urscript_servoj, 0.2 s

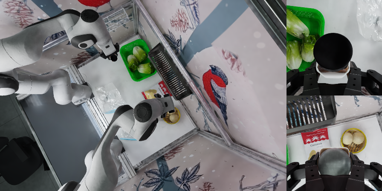R joints 36 -15 -15 -117 -20 119 -3, 536 -165 453, 37 -11 -92, -24 -97 1, 46. L joints -21 -25 18 -127 2 102 40, 424 286 398, -2 -10 -100, -100 0 2, 41. Camera 430 -113 1177, 4 8 -100, 86 -51 0
servoj([0.6350, -0.2704, -0.2648, -2.0404, -0.3509, 2.0714, -0.0460]) # right
rq_move(118) # right
servoj([-0.3645, -0.4426, 0.3058, -2.2140, 0.0336, 1.7810, 0.6969]) # left
rq_move(132) # left

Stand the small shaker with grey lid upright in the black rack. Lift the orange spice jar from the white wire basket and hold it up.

servoj([0.6765, -0.2118, -0.2785, -1.8915, -0.2444, 1.9865, -0.2165]) # right
rq_move(238) # right
servoj([-0.3669, -0.4678, 0.2984, -2.2145, 0.0476, 1.7704, 0.6814]) # left
rq_move(253) # left
